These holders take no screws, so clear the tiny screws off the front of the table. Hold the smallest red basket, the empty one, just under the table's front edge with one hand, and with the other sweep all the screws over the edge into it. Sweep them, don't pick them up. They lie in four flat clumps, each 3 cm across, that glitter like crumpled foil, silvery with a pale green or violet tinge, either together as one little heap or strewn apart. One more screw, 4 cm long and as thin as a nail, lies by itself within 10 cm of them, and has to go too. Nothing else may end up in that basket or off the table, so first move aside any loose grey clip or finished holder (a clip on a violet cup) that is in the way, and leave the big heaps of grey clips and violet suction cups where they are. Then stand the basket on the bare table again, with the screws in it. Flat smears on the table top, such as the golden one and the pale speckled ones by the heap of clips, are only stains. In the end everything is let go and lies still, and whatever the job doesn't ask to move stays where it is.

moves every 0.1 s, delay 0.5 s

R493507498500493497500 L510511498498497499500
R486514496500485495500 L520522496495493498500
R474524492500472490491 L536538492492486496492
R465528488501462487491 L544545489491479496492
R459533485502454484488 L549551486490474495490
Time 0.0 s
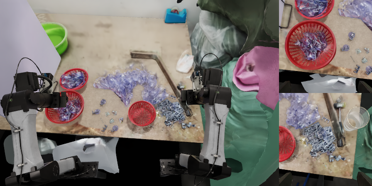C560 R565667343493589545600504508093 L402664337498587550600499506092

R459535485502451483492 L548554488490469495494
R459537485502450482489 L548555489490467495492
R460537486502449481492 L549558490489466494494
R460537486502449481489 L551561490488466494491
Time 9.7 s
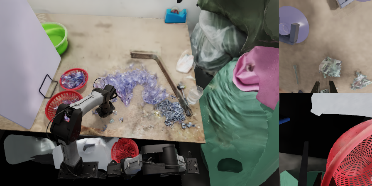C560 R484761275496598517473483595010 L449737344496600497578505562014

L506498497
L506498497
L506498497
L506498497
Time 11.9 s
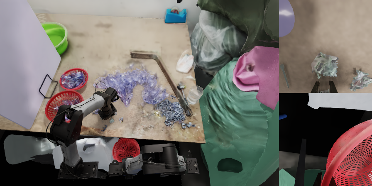C560 R486762277497598519472481594010 L452739343499600499579501561014

R505500498 L508500489500494500500
R500500498 L516499484501497500500
R500500498 L520498481
R500500498 L524498476
R500500498 L526500472
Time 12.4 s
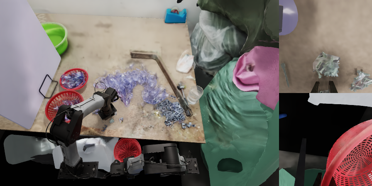C560 R489762277497598519472481594010 L452739342499600499577501564014

L528502468
L528504467500497500500
L527505466499496500500
L526506465499496501500
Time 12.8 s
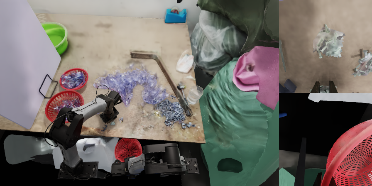C560 R490762277497598519472481594010 L457739336499600499575501566014

L526507465498496501500
L526507464498496501500
L526505467499496501500
L526505468499496501500
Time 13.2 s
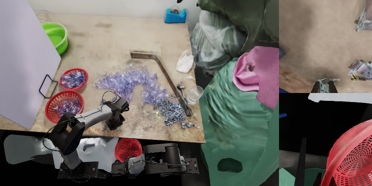C560 R490762277497598519472481594010 L466738326499600501576500565014

L519498477499496501500
L513491487499496500500
L504482501500496500500
L501474511501497499500
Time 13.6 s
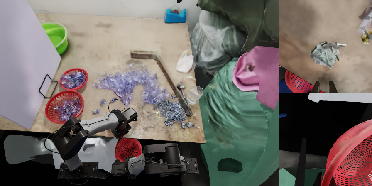C560 R490762277497598519473481594010 L476739314498600500576501564014

L494478523502499497500
L489486532502500497500
L474493544
L465495552501504499500
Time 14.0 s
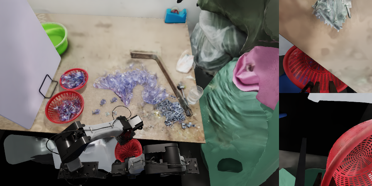C560 R490762277497598519473481594010 L480738306496600499575503566014

L460495560501506499500
L458496561501509499500
L458498562500510500500
L455503560499510501500
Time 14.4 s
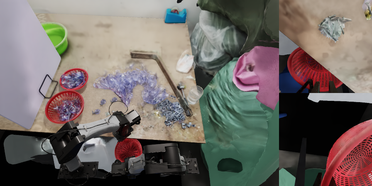C560 R490762277497598519473481594010 L477733312498600500572502569014

L455505560498510501500
L455505559498510501500
L465508549499510501500
L474511537499510501500
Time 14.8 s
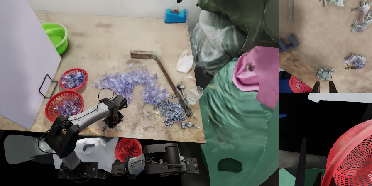C560 R490762277497598519473481594010 L463730330500600502570499572014

L488518517498508501500
L499524505498507501500
L502528500497505501500
L500532496496504501500
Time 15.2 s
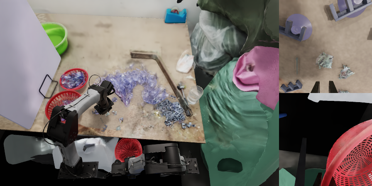C560 R490762277497598519473481594010 L447729350500600502571499570014

L500528495495503502500
L500521495495503502500
L500516497496503501500
L500515497497503501500
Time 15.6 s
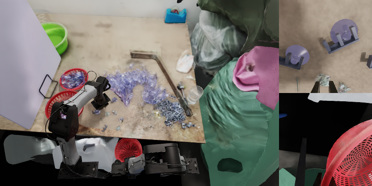C560 R490762277497598519473481594010 L443732356501600503574498567014

L500515497497503501500
L500514497496503501500
L500512497497503501500
L500507499
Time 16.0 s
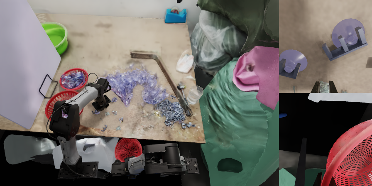C560 R490762277497598519473481594010 L443735356500600502574498567014

hold
hold
hold
L501494502
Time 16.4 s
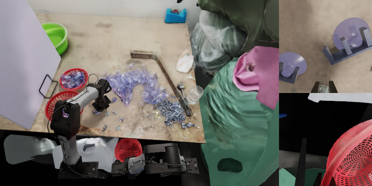C560 R490762277497598519473481594010 L443738355500600500575500566014

L501487503
L501479504
L502471507
L511471497
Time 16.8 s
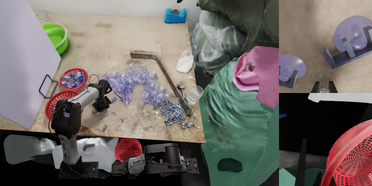C560 R490762277497598519473481594010 L443739355500600499576501564014

L520473486504499499500
L534474466504499499500
L541476450504497499500
L539487451503496499500
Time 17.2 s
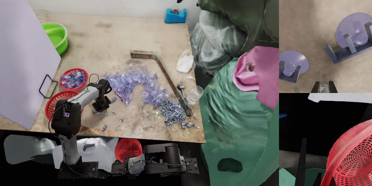C560 R490762277497598519473481594010 L442737354499600497577503564014

L534497458503494499500
L521507474503493499500
L513511483503492499500
L505509493503493498500
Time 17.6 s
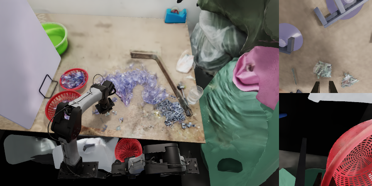C560 R490762277497598519473481594010 L450733347498600497580503560014

L501509498502494499500
L499503500502495499500
L499500500501496499500
L499498500501496500500
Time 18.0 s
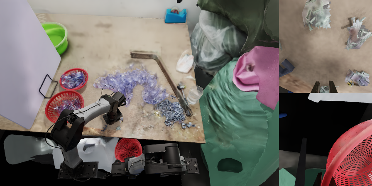C560 R490762277497598519473481594010 L461736333497600497581504559014

L499498500501496500500
L498498500501497500500
L499498500501497500500
L498498500
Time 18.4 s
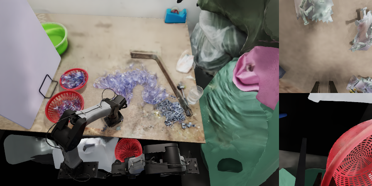C560 R490762277497598519473481594010 L462739332498600499579502561014

L498498499
L498498500
L498498500
L499498500
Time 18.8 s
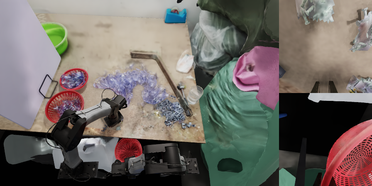C560 R490762277497598519473481594010 L462739332498600499579502562014

L499498500
hold
L499498501
L503501499
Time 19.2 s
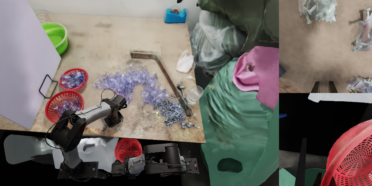C560 R490762277497598519473481594010 L462739331499600500577501563014

L506504496
L510503491
L513503486
L517503480
L520502476
L524503471
L526504468
L527504465498498499500
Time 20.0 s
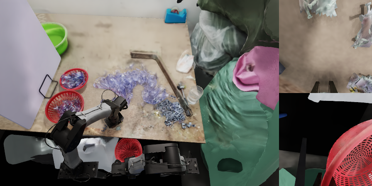C560 R490762277497598519473481594010 L464739330498600501578501563014

L527505464497497499500
L526506464497497499500
L526506464497497499500
L520499472497497499500
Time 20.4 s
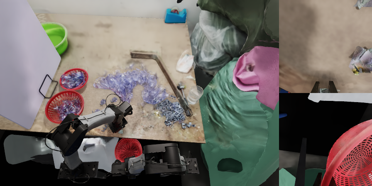C560 R490762277497598519473481594010 L470739323497600502579501562014

L514492479496497499500
L505483495497497499500
L501474506498498498500
L503475524500502495500
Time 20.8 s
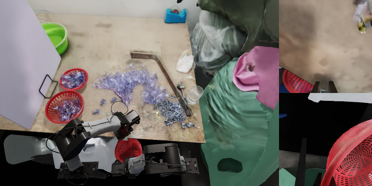C560 R490762277497598519473481594010 L478739313497600504579500561014

L502480538501506493500
L494487556500514495500
L488490567499520496500
L485494576499525498500
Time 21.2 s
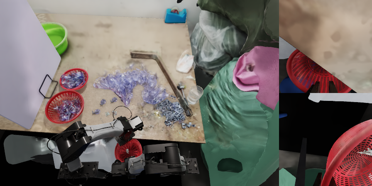C560 R490762277497598519473481594010 L479738306493600500578505562014

L483498575498528499500
L486501566498528499500
L490502557498526498500
L498511530498520498500
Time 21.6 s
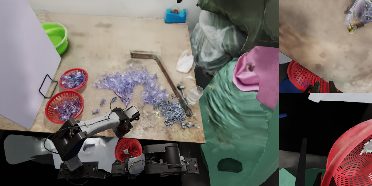C560 R490762277497598519473481594010 L476732319497600502579501562014

L505520508499514498500
L507524499498509498500
L505527495497506499500
L505521496496505499500
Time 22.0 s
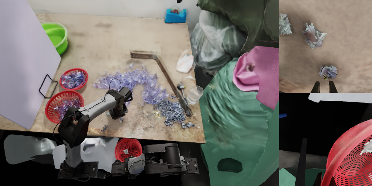C560 R490762277497598519473481594010 L468731343498600501589501546014

L504516496496504500500
L505512497496503499500
L505511497497503499500
L505511497497503499500
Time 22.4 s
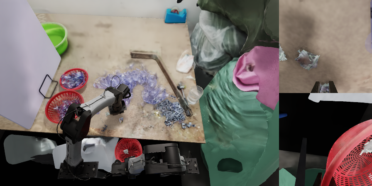C560 R490762277497598519473481594010 L467734348499600503593500537014

L505511497497503499500
L504509497497503499500
L503505498
L502501500
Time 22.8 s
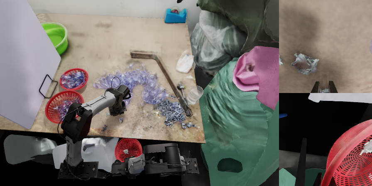C560 R490762277497598519473481594010 L467736348499600502593501536014

hold
hold
hold
L501501500500497500500
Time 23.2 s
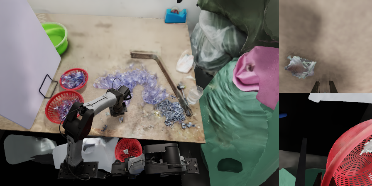C560 R490762277497598519473481594010 L468739347499600500594501534014

L501503498500495500500
L504502493501495500500
L506500486500496501500
L508498477500497500500
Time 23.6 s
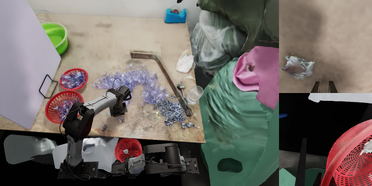C560 R490762277497598519473481594010 L468739347500600499594501533014

L509496469
L510495463499497500500
L511495461500496500500
L511496460500495499500
L511497460500495499500
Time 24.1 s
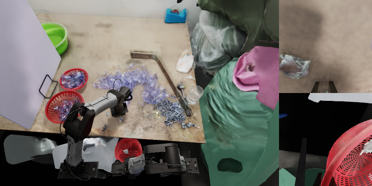C560 R490762277497598519473481594010 L470740346500600501594500534014

L510498461499494500500
L510498460499494500500
L509499460499494500500
L509500459499495500500
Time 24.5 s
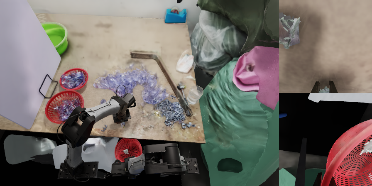C560 R490762277497598519473481594010 L474740335499600501595500532014

L508500460499495500500
L508501461498495500500
L504494469498494501500
L501487478498494501500
